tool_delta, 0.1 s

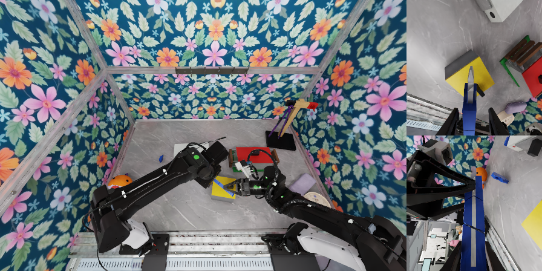R 99 621 226, -98 19 8, 20 94 28, 26. L 35 611 271, 23 94 25, 61 -34 72, 37. Camera 804, 0 77 63, 100 0 0

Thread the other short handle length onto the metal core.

R498495500502499499474 L526495476502503500501
